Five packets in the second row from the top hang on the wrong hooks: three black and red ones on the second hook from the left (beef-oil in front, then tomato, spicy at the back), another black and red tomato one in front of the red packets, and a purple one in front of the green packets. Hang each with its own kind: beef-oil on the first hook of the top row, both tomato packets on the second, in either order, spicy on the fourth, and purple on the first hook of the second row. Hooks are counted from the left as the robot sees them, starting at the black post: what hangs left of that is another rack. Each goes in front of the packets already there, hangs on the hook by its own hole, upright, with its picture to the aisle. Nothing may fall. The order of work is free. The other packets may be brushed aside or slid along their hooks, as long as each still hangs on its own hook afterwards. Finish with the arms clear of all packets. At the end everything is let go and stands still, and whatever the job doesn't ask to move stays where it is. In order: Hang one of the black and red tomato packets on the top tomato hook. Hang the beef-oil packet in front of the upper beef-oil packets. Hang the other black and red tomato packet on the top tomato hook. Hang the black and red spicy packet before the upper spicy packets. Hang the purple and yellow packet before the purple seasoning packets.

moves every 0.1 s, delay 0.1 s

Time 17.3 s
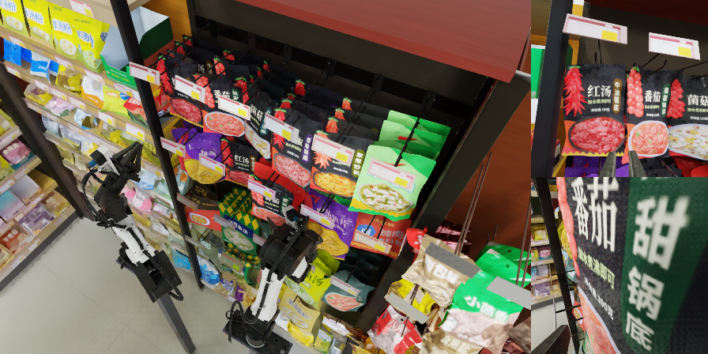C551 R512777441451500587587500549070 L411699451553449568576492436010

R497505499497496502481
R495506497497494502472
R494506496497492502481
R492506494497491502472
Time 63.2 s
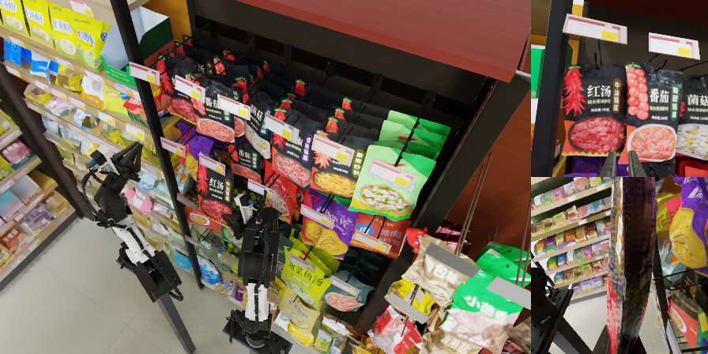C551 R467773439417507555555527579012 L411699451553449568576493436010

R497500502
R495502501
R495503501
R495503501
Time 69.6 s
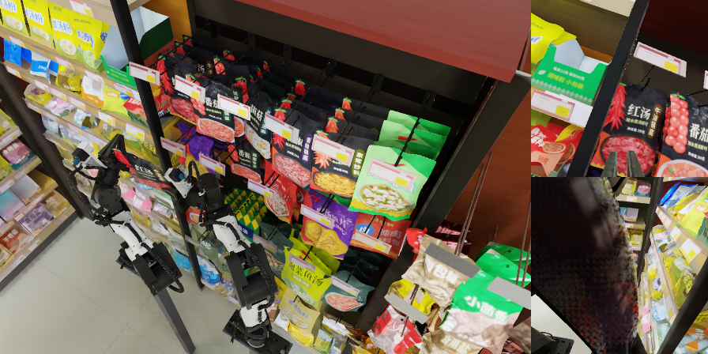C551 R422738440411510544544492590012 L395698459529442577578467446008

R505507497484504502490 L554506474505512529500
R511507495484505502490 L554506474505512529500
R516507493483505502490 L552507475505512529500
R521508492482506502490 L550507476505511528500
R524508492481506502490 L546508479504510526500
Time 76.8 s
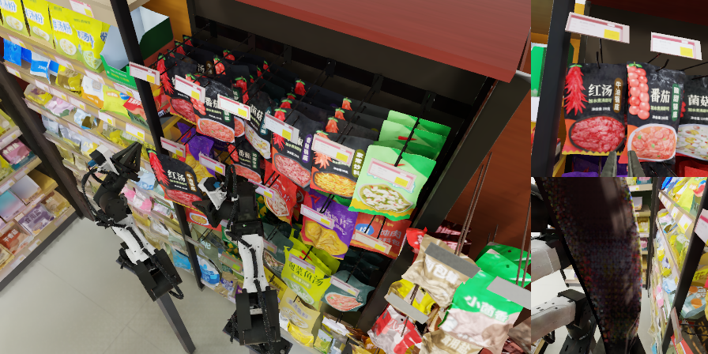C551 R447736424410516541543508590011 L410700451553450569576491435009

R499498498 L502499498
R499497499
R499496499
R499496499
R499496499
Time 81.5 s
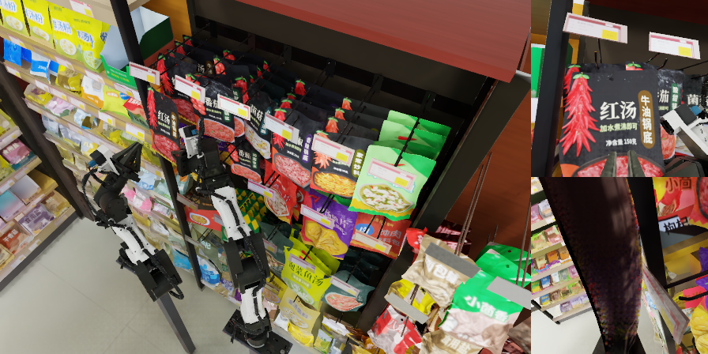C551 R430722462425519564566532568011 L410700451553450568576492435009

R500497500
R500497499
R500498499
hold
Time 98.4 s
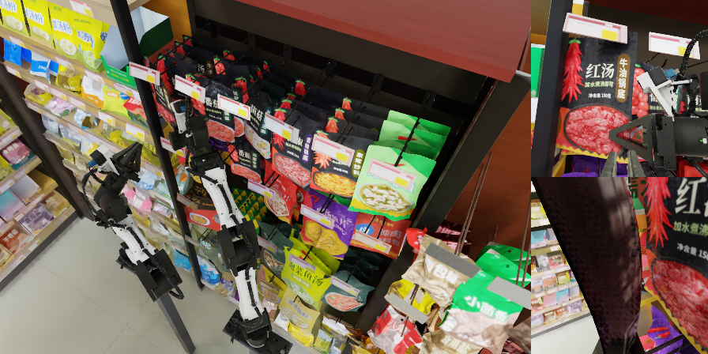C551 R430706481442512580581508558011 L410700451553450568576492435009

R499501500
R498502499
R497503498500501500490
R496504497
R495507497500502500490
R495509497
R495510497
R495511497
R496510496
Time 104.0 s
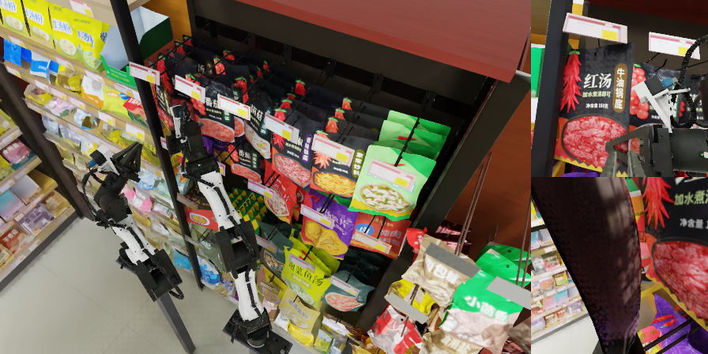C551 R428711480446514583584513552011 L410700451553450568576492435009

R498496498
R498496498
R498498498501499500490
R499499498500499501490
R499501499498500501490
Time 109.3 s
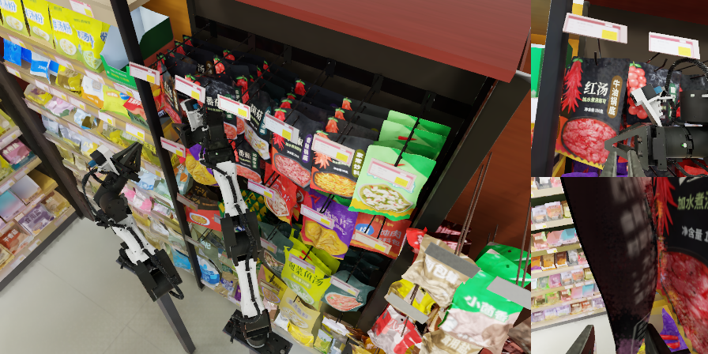C551 R434715485427511567568513572039 L410700451553450568576492435009

R536493473501515496500
R530483465504516495500
R516480455506519495500
R506481450506522495500
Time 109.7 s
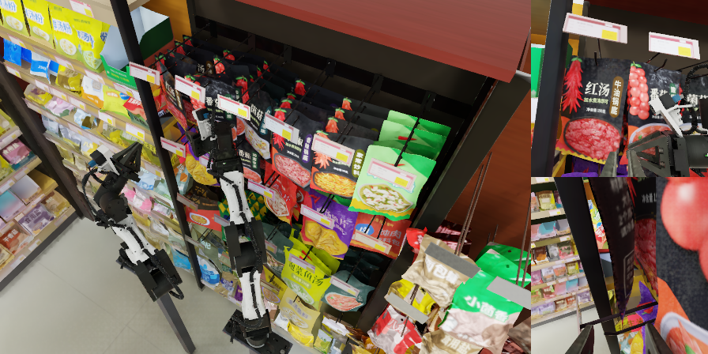C551 R445716479438514577579509561039 L410700451553450568576492435009

R497490447506522496500
R494498449506521497500
R498511458507518500500
R499519465508515503500
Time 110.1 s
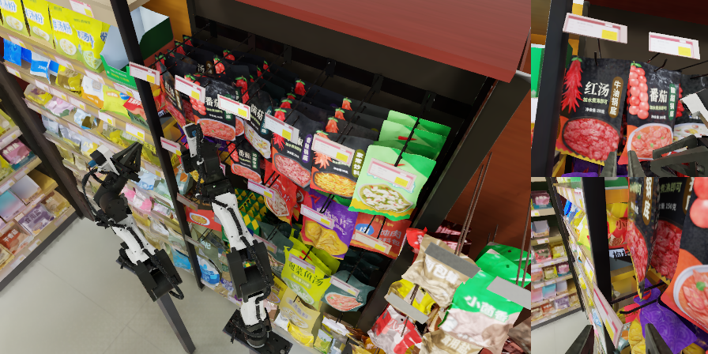C551 R440716463452511587588501548039 L410700451553450568576492435009

R499518471508511504500
R500516472510509506505
R501511471513508508505
R502504473513507508500
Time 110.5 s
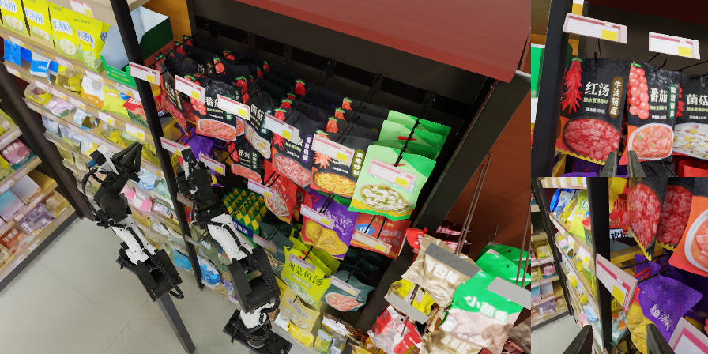C551 R439731454461505592592499539043 L410700451553450568576492435009

R506505477513507508500
R510507480514507509500
R510505484511506508500
R512509486510506507506
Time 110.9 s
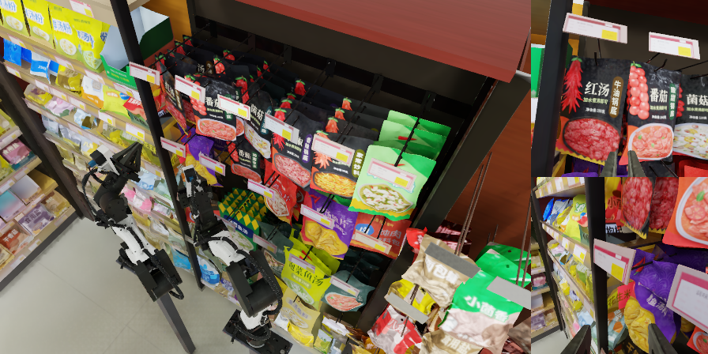C551 R442738450467495594594499533043 L410700451553450568576492435009

R514512489509507507506
R514521490506506505500
R516531493503507503500
R520531495502507503500
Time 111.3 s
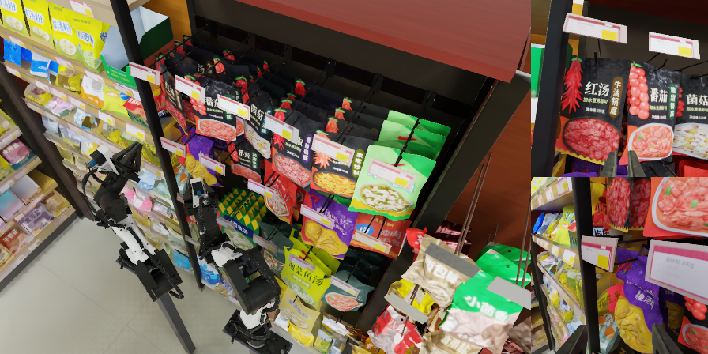C551 R447743447473486595596501527049 L410700451553450568576492435009

R524532495501508503500
R520523497500506503500
R521522497498507502509
R523523497497507502509
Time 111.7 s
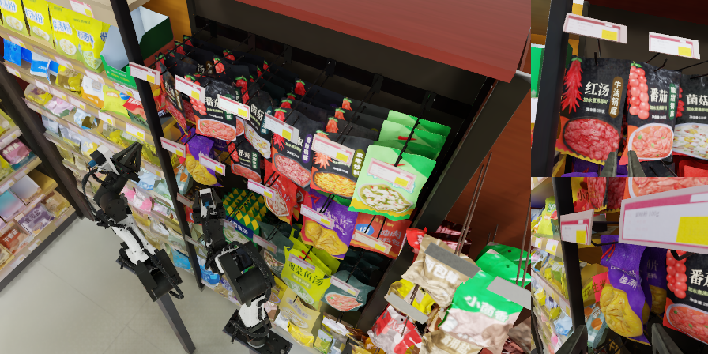C551 R454751446480483597598502520053 L410700451553450568576492435009

R529534497494509501505
R522532498493507500500
R522532498492507500505
R522528498492507500505
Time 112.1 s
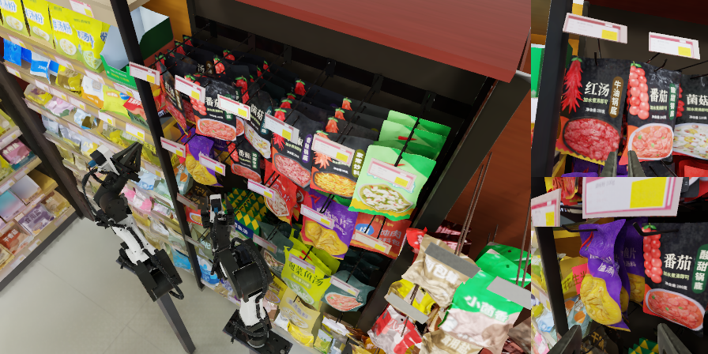C551 R462758445489486598599501512060 L410700451553450568576492435009

R525532498490508499500
R521532498490508499500
R514527498491505500500
R511525498491504500500
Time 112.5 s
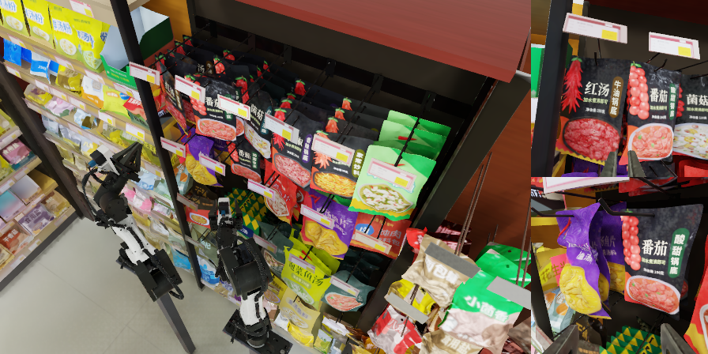C551 R470764445497491600600500503062 L410700451553450568576492435009

R511522498492504501500
R509522498492504501500
R508522498492503501500
R507522498492503501500
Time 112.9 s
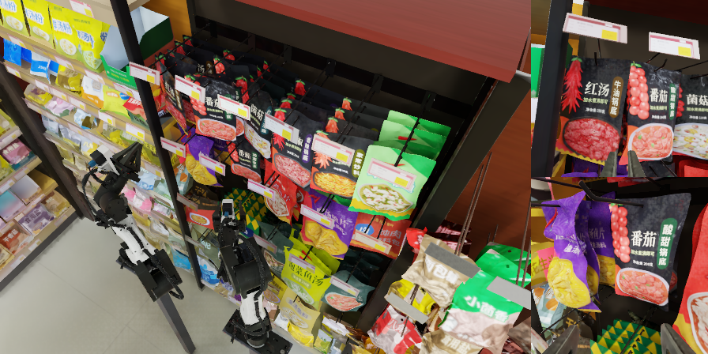C551 R473766445501494600600499499062 L410700451553450568576492435009

R507522498492503500500
R506522498492502500500
R506521497492502500500
R504519497493501501500
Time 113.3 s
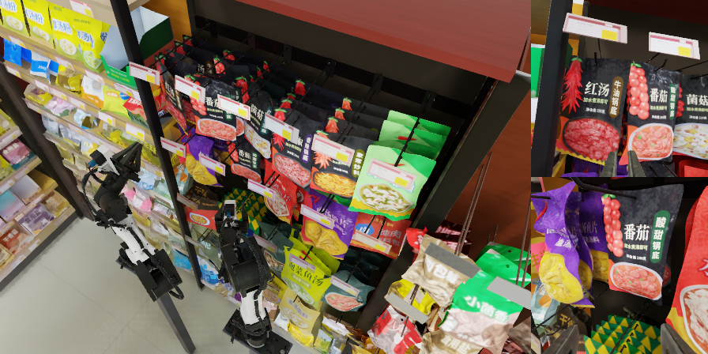C551 R476768445504496600600499496062 L410700451553450568576492435009

R500517497493501501500
R499516498493500501500
R499515498494500501500
R498515498494500501500
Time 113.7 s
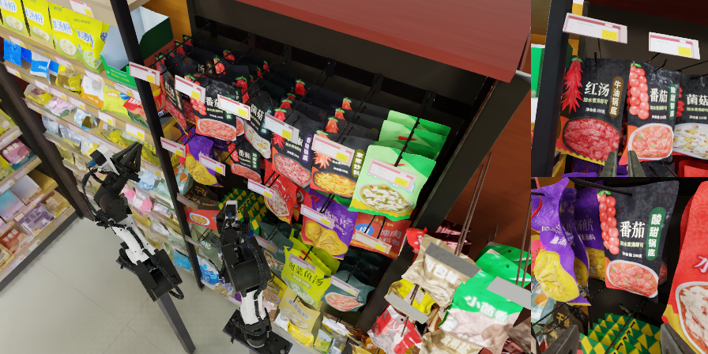C551 R476769445504496600600499496062 L410700451553450568576492435009

R498515498494500501500
R498515498494500501500
R499514499494500500500
R498512499495500499500
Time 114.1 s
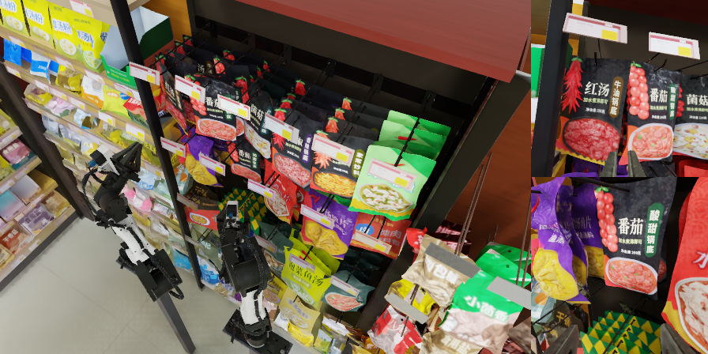C551 R477771444505499600600500495062 L410700451553450568576492435009

R498508499497499499500
R498504499
R498501500
R498499500
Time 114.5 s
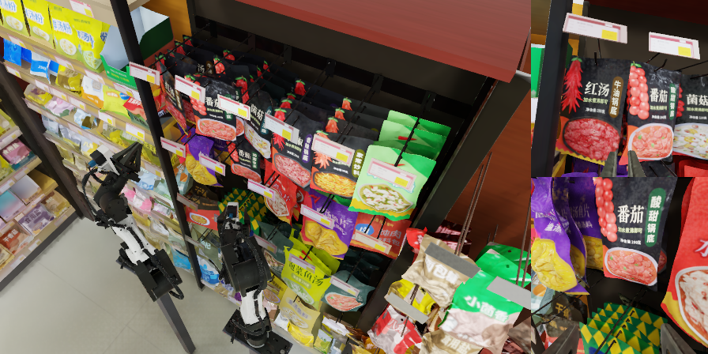C551 R477773444506502600600499494062 L410700451553450568576492435009

R498498500
R498498500
R498498500
R498498500
R499498500
R499498500
R499498500
R499498501
R503500509501497500506
R507502518501494500506
R512503530501489501508
R514497540504485502505
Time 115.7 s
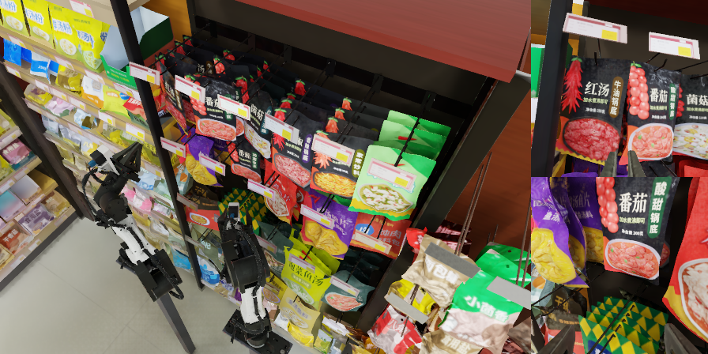C551 R480778447503507600600498497070 L410700451553450568576492435009

R506489536506484503500
R501489536507481503505
R501489536507480502505
R503490537507481502500
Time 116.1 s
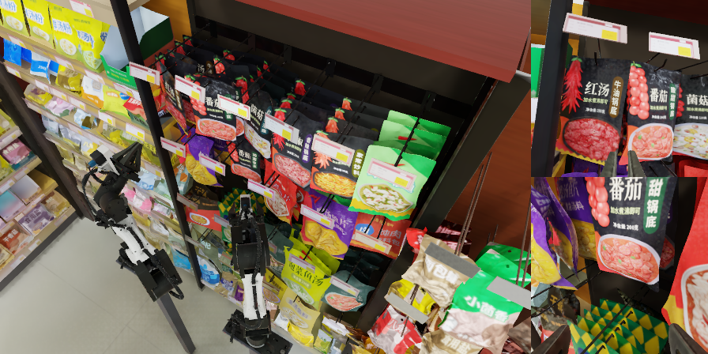C551 R485781458490507599600500510077 L410700451553450568576492435009

R507490535506482502500
R504489530505481501500
R503490525504483501500
R504494521502484501500
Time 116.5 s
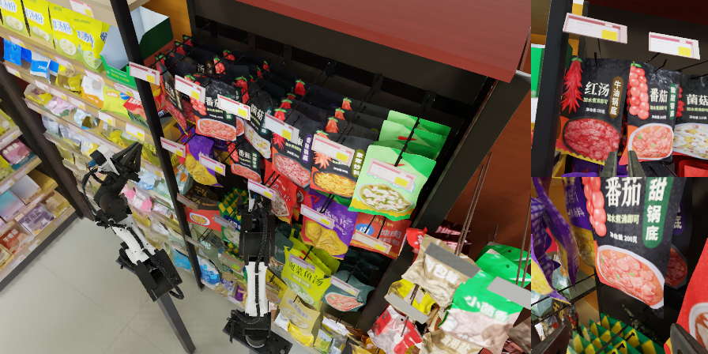C551 R490779468476502597597501523077 L410700451553450568576492435009

R503499517500486501500
R503501515499488501500
R504500513499490501500
R504499510499493501500
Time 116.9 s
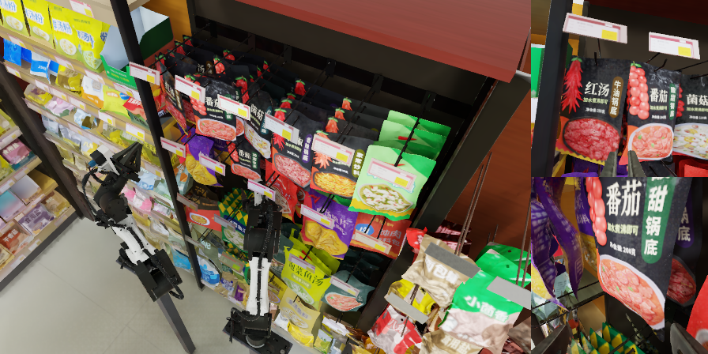C551 R490779472465501594594501535077 L410700451553450568576492435009

R505499510499494501500
R507499511499495501500
R510499513499495501500
R511499513499496501500
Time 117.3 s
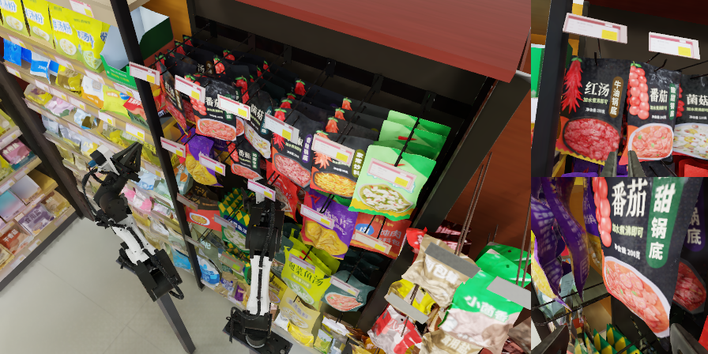C551 R490779474459501591591501541077 L410700451553450568576492435009

R510500510
R509500508
R509500507
R510500507
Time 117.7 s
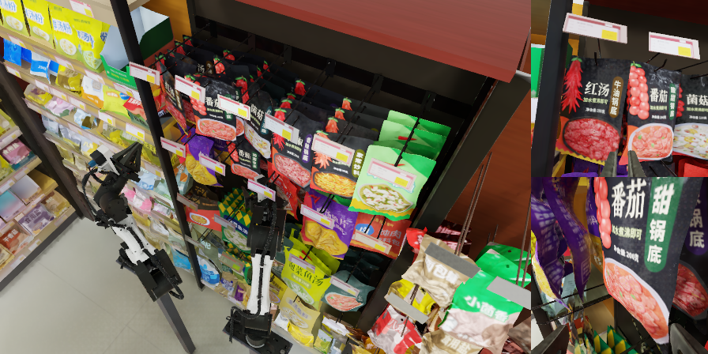C551 R490779475456500590590501544077 L410700451553450568576492435009

R510500507
R510500507
R509500506
R508500505
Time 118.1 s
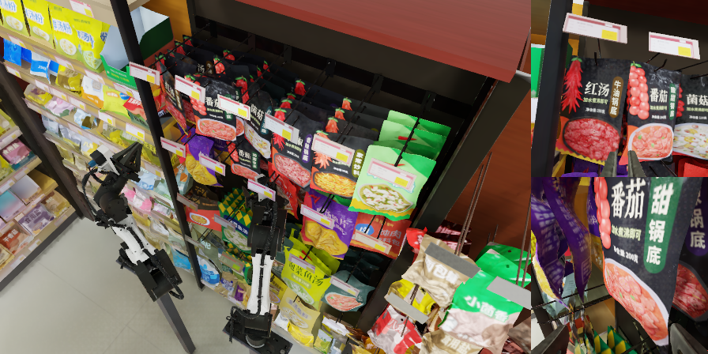C551 R491779476455501590590501545077 L410700451553450568576492435009

R505500503
R503500502
R502500501
R502500501
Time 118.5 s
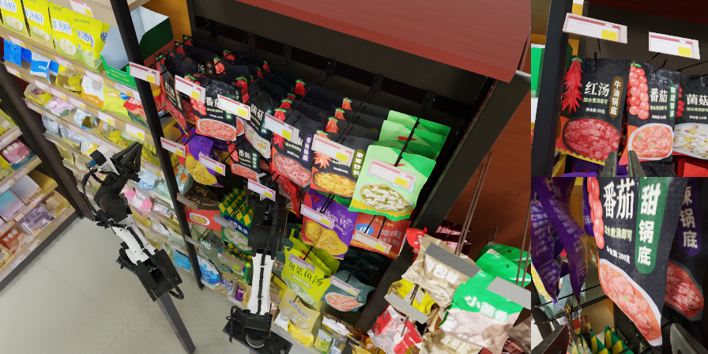C551 R492779476456501590590502544077 L410700451553450568576492435009

R502501501
R502501501
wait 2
R501501502
R501501505
R501502508
R500502511
R497503513
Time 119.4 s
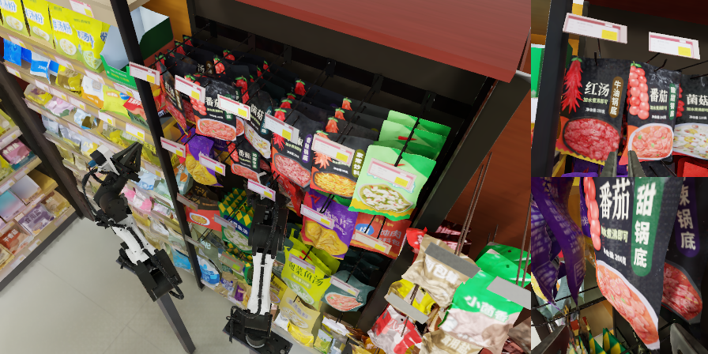C551 R493779478456501590590502544077 L410700451553450568576492435009

R495501514
R490498517
R486497519
R485496519
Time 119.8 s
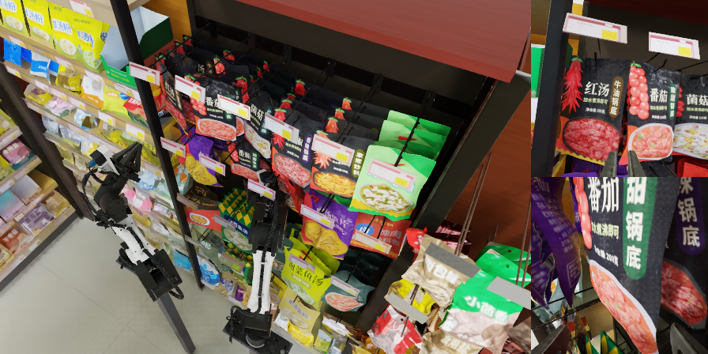C551 R491780483456502590590503544077 L410700451553450568576492435009

R486497516
R489498513
R492498509
R491498507
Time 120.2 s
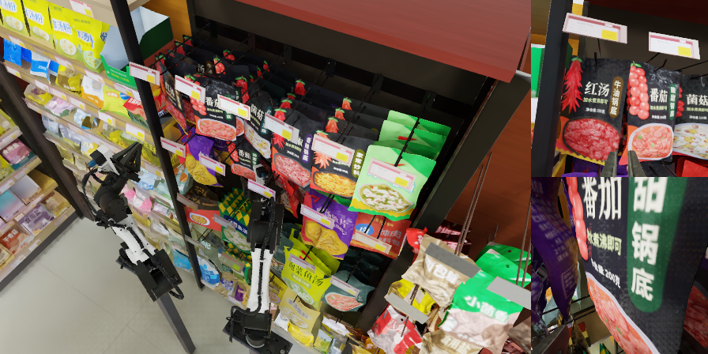C551 R489780488457502590590503543077 L410700451553450568576492435009

R490498506
R490497504503498499490
R491497501504496500490
R491497498505493500476
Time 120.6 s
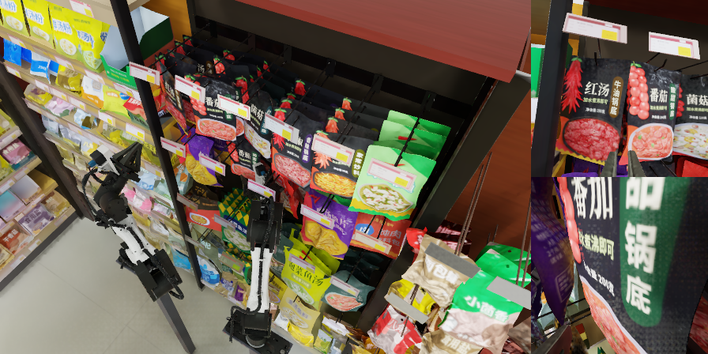C551 R489782490457502590590505542063 L410700451553450568576492435009

R491496496507490500482
R490492495509487500472
R492489494510486501481
R491487492511486501472
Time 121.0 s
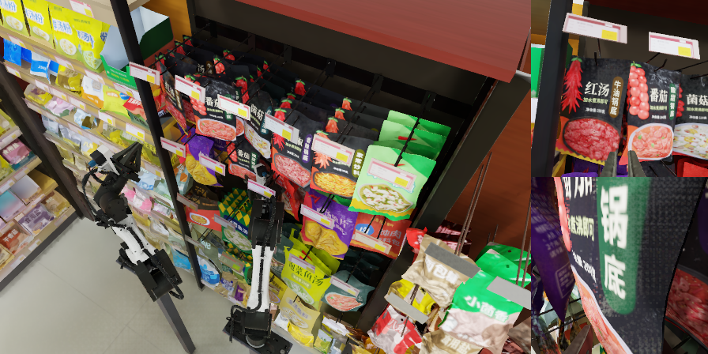C551 R488783490450499586586506550029 L410700451553450568576492435009

R492487492511487502480
R495487494509490502482
R499486496508494502488
R500485496507496501484
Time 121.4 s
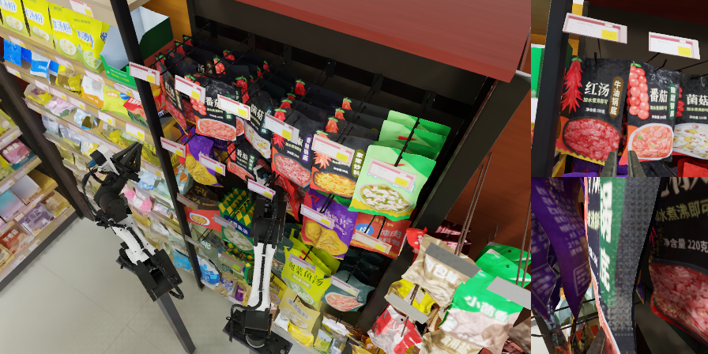C551 R486784489442495581581504558016 L410700451553450568576492435009

R501484497506498501485
R502482497506498501485
R502481497506499501485
R502481498506499501490
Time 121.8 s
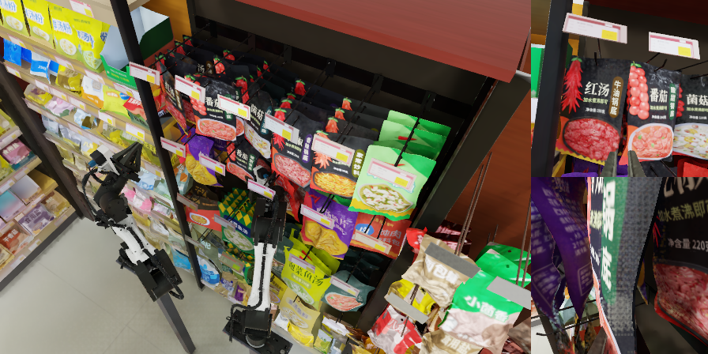C551 R485784489441495580580505559016 L410700451553450568576492435009

R503481498506500500490
R503481498506500500490
R503481498506500500490
R503481499507500500490
R503481499506500500490
R503482499506500500490
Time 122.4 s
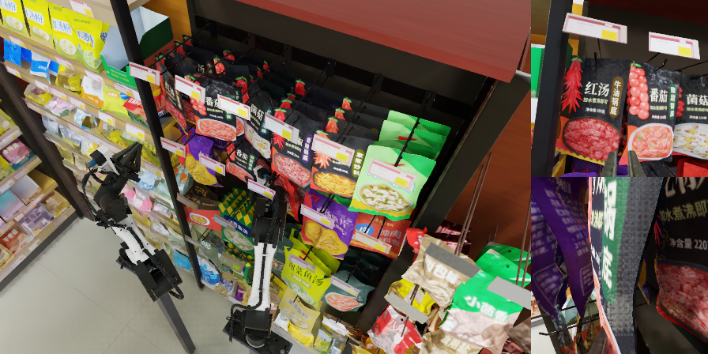C551 R485783488440495580580506560016 L410700451553450568576492435009

R503482499507501500490
R503483500507501499490
R503484500506501499490
R502486500505501499490
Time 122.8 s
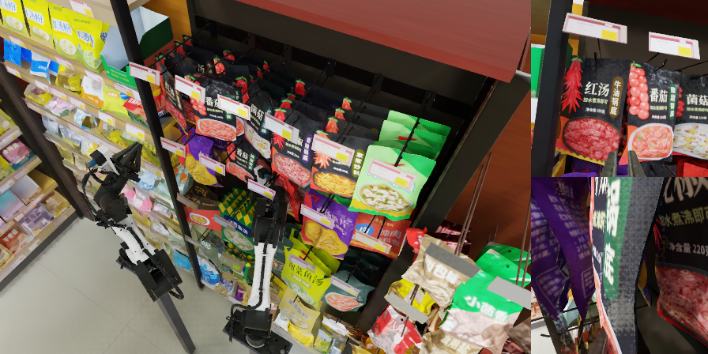C551 R486782488440493580579506561015 L410700451553450568576492435009

R501488500504501499490
R500489500504501499490
R500489501504501499490
R500489501504501499490
R500490501504501499490
R500490501504501499490
R500490501504501499490
R500490501504501499490
R500490501503501499490
R500491500503501499490
R501491501503501499490
R500491500503501499490
R500491500503501499490
R500491500
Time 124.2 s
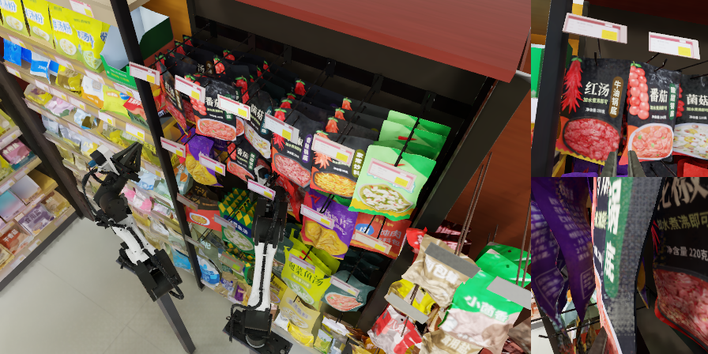C551 R486782488440493580580505560015 L410700451553450568576492435009

R500491500
R500492500
R499492500
R499492500
R499492500
R499492500
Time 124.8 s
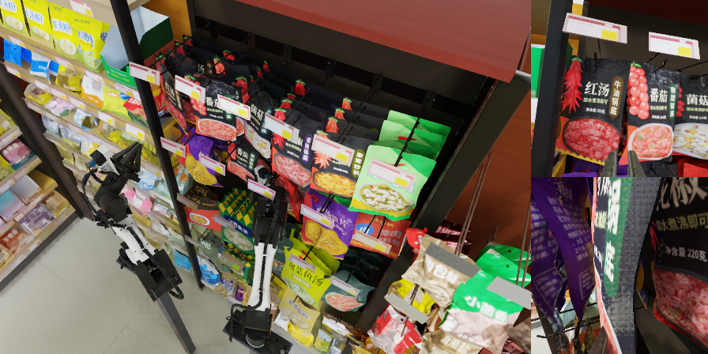C551 R486782488441493580580504560015 L410700451553450568576492435009

R499493500
R499493500
R499493500
R500493500
R500493500
R499493500
R499493500
R500493500
R500493500
R500493500
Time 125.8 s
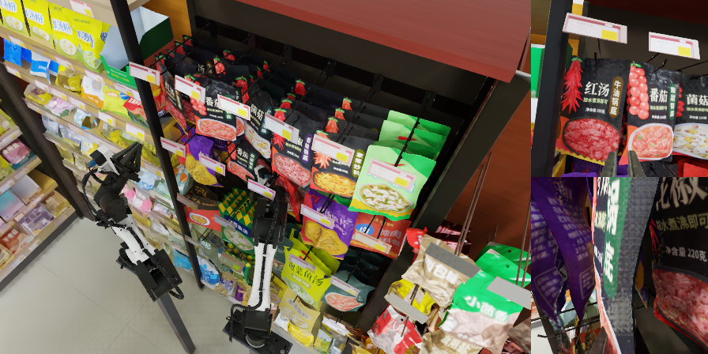C551 R486782488441494580580504560015 L410700451553450568576492435009

R498494499
R496494497502500501490
R494494494501500502490
R492494492501500503490
R490494490501500504490
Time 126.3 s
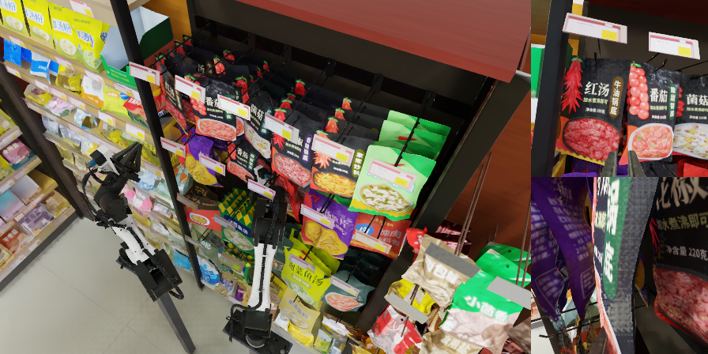C551 R485782487442494581581507559015 L410700451553450568576492435009

R488494489501500503490
R486493484501501502490
R485494479501501500490
R484494475502501498490
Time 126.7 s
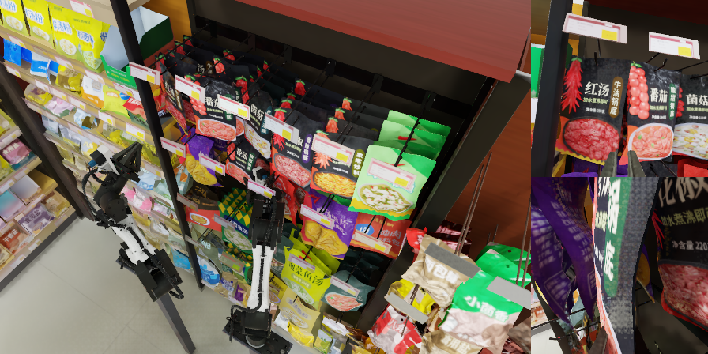C551 R483781484445496584583514555015 L410700451553450568576492435009

R482494474502500497490
R480496472503499496490
R477498472503498495490
R474500469502495493490
